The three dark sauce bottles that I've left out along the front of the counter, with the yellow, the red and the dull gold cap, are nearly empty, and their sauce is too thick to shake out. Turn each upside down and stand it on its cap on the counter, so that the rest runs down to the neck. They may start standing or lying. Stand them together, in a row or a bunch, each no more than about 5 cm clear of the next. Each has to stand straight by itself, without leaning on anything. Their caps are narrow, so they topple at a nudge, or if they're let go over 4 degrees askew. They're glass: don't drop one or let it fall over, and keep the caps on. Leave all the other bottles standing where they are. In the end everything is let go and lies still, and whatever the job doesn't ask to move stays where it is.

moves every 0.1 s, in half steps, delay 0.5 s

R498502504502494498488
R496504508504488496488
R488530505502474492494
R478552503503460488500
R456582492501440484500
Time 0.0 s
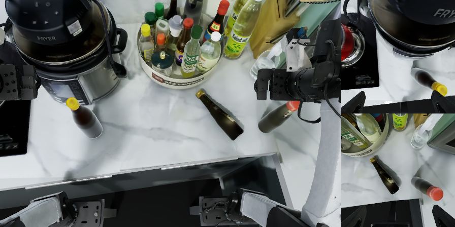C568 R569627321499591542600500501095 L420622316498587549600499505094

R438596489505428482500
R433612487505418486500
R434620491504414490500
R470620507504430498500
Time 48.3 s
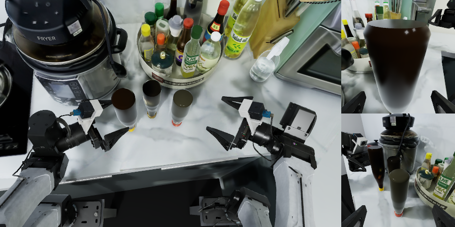C568 R535644310413514546547499588094 L469659311583517552554497416094

L500478490504508498500
L504482492504508498500
L506482492504508498500
L506482492506508498500
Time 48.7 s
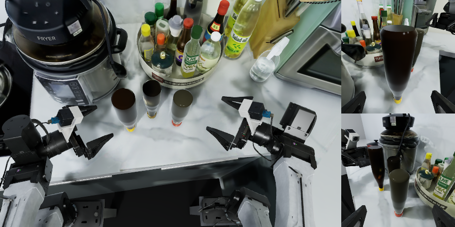C568 R535644310413514546547499588094 L461654306582516555556497417094

L504482492504508498500
L506482494506508498500
L504484494504506498500
L502490496
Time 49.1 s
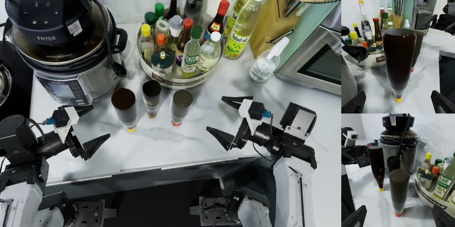C568 R535644310413514546547499588094 L461654306582517555556497417094

L502494498
hold
hold
hold
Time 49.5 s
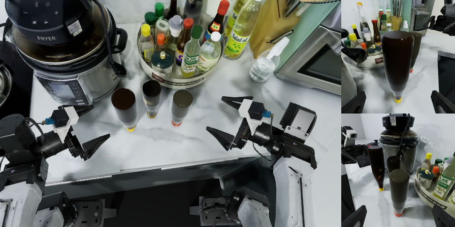C568 R535644310413514546547499588094 L461653305583515553554498416094

hold
hold
hold
hold
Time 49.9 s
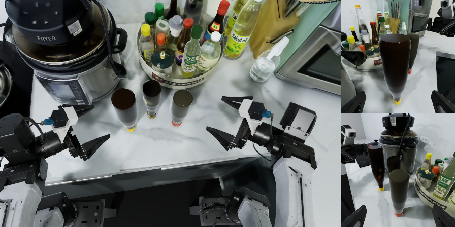C568 R535644310413514546547499588094 L461652305584515552553499415094

hold
hold
hold
hold
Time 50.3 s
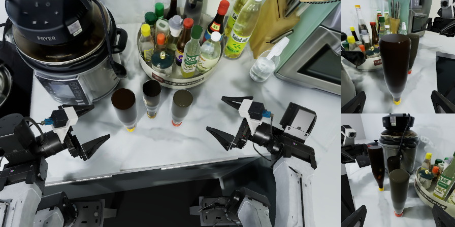C568 R535644310413514546547499588094 L461652305584515552553499415094

hold
hold
hold
hold
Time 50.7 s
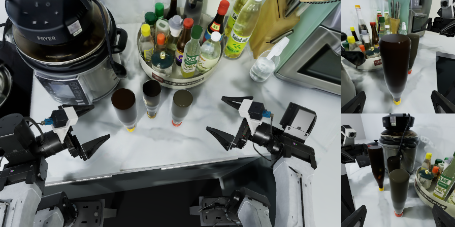C568 R535644310413514546547499588094 L461652305584515552553499415094

done
